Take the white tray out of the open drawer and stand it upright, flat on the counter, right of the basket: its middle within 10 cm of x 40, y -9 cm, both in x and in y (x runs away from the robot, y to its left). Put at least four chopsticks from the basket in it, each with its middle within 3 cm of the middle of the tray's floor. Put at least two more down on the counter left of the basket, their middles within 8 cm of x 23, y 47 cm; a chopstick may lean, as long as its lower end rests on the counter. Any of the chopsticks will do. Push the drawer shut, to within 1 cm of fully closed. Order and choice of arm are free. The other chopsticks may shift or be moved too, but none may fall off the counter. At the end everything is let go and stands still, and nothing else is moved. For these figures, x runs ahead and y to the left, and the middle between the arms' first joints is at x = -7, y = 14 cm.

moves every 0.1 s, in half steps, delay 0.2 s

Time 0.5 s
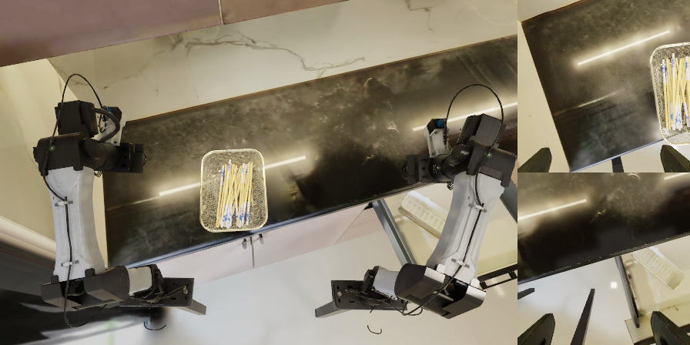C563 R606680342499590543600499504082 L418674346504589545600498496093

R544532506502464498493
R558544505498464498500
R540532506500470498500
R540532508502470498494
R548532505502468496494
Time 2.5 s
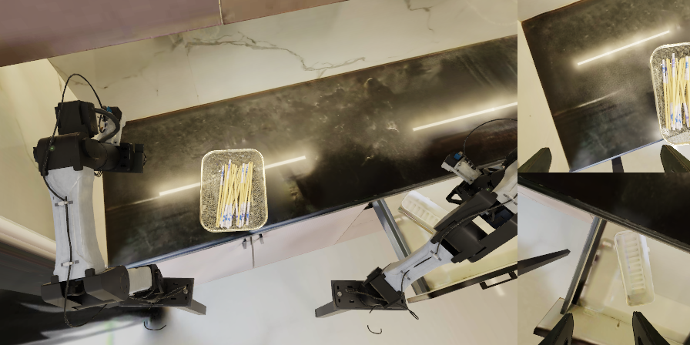C563 R645716340480596518577504563051 L418674346504589545600498496093

R554542505501474488494
R560556505499474490500
R554570499498480494500
R552572499502488494500
R546572499504494494500
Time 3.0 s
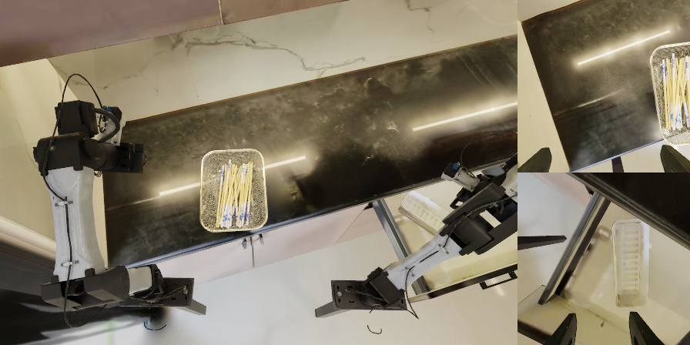C563 R654731339480597510566506575045 L418674346504589545600498496093

R528552494
R514562491
R514574493
R512584493
R505568490498500506500
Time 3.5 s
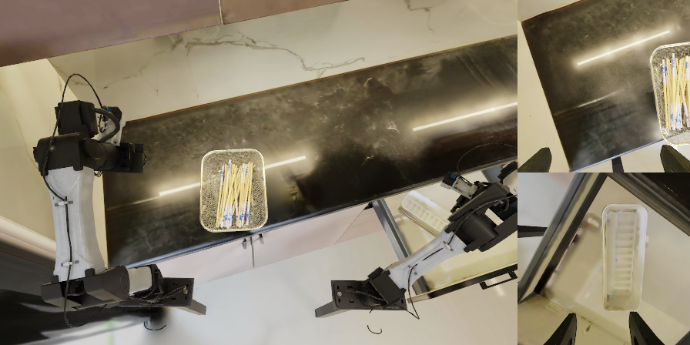C563 R660741340484598512564501577045 L418674346504589545600498496093

R503556490
R506548494
R504548494
R502544492
R502538494
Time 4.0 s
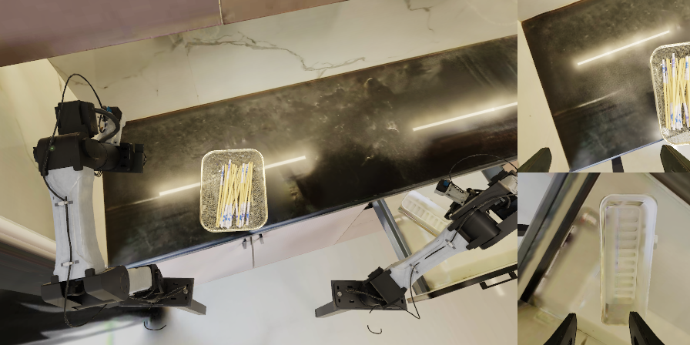C563 R661754340483598512563502577045 L418674346504589545600498496093

R504532494
R502528494
R502528494
R502528494
R502528494
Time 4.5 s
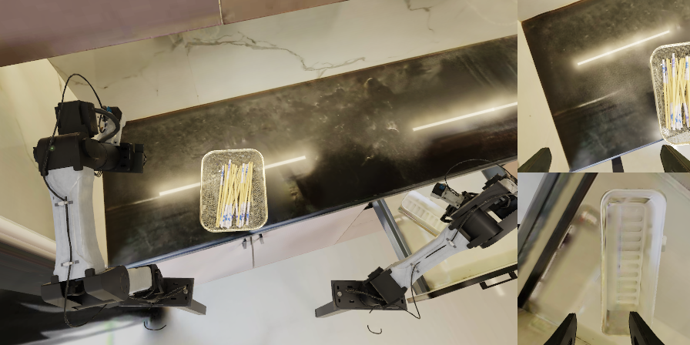C563 R661759339482598511563502577045 L418675346504589545600498496093

R502522494
R504516494
R504512494
R504512496
R504512496
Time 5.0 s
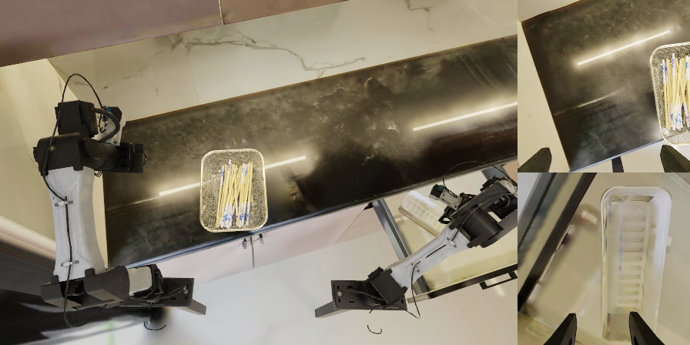C563 R661761339482598511563503577045 L418675346504589545600498496093

R504512496
R502508496
R502504498
hold
hold
hold
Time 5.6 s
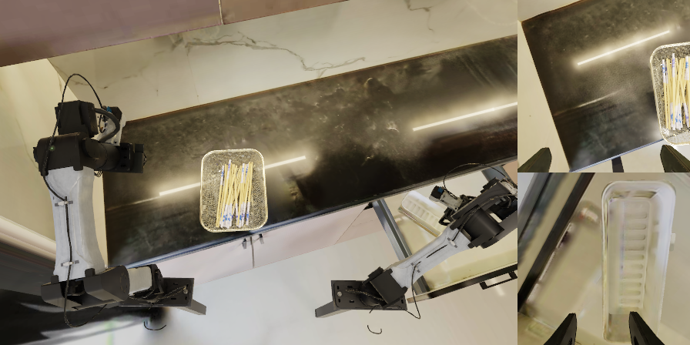C563 R661763338482598511564503577045 L418675346504589545600498496093

hold
R502526504
R504552504
R502576502
R498584498
R498576498
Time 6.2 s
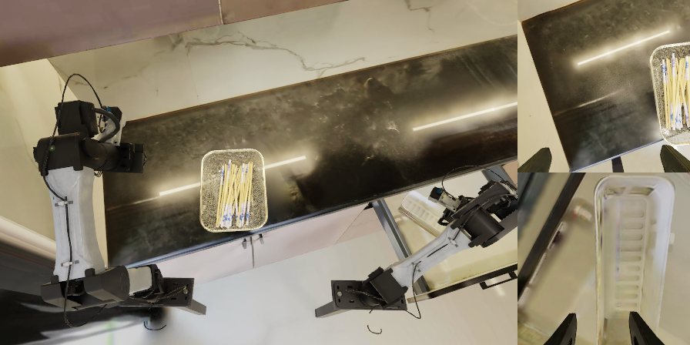C563 R663770340483598512564502577045 L418675346504589545600498496093

R498564498
R500558500
R502554500
R502556502
R504532504500502498460
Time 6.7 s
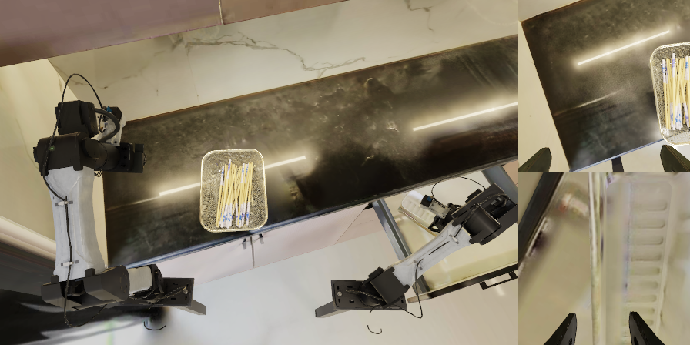C563 R662786339481598511564503577045 L418675346504589545600498496093

R506510504500502498460
R510494507502502496478
R512492507502502496495
R510492505
R508492506
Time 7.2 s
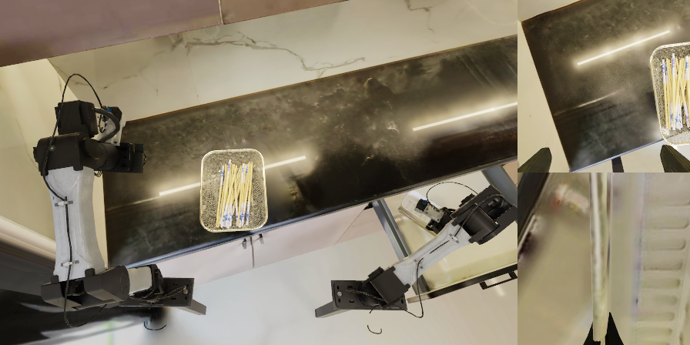C563 R661791339480597511564504577004 L418675346504589545600498496093

R508480506
R508468506
R514448491
R519428479
R528414456
R541402448504500492496
R542382454505498490497
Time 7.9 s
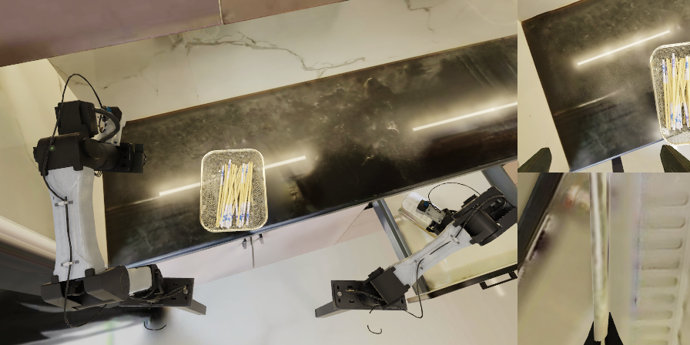C563 R660788335478597510565507576004 L418675346504589545600498496093

R534370464503496490496
R527358486503494488496
R524352503505494486496
R529388510505494484496
R535422514507496482496
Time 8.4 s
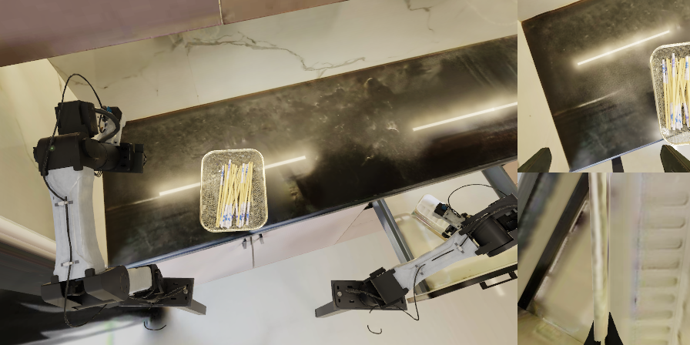C563 R663770326475596510565509575004 L418675346504589545600498496093

R529450510505498486496
R520462507501498490496
R520462507501498490496
R523462509503498488496
R521466509503498488496
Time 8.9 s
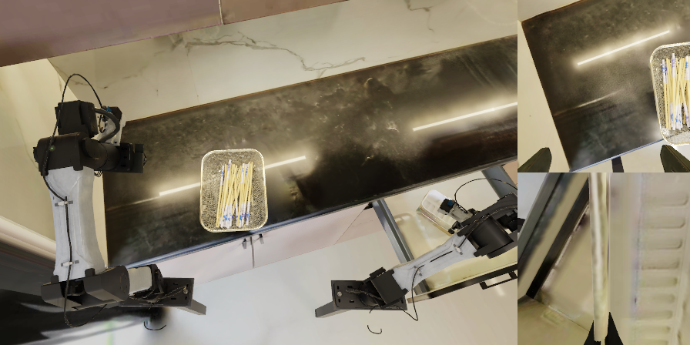C563 R664762326477597511564507576004 L418675346504589545600498496093

R514472505502498492496
R510484503
R502496502
hold
hold
